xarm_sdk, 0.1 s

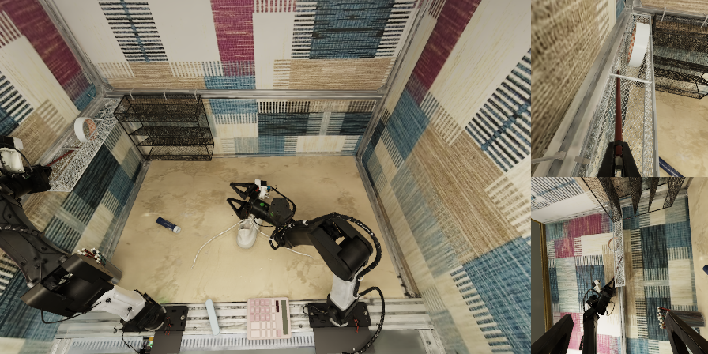R 337 48 244, 46 87 19, -6 25 -97, 85. L 315 557 407, 87 15 -47, 18 -98 1, 6. Camera -113 -64 884, 63 -1 -78, -2 -100 -1
right.set_servo_cartesian([336.7, 48.2, 243.5, -78.7, 9.2, -26.0])
right.set_gripper_position(778)
left.set_servo_cartesian([315.3, 557.2, 406.9, 178.4, -61.9, 11.9])
left.set_gripper_position(59)

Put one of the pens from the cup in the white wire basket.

right.set_servo_cartesian([336.9, 48.3, 243.2, -78.8, 9.3, -26.0])
right.set_gripper_position(775)
left.set_servo_cartesian([316.1, 556.2, 402.9, 178.0, -61.1, 11.8])
left.set_gripper_position(29)
